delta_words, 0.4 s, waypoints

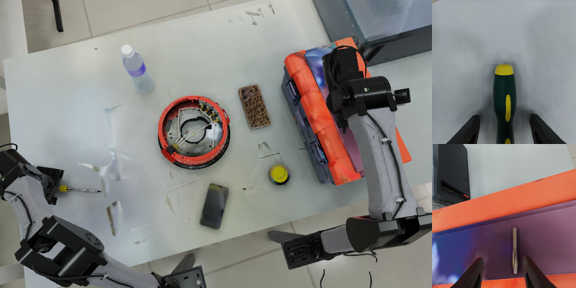R 352 700 278, 55 79 26, 12 24 -96, 46. L -507 935 101, -20 98 2, 12 0 99, 57. Camera 949, 0 97 25, 100 0 0

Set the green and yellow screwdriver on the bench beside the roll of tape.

R right 4 up 2 away 1 cw 1 tipright 1 close 1 L right 2 down 7 near 3 tipnear 1 tipright 1 open 1
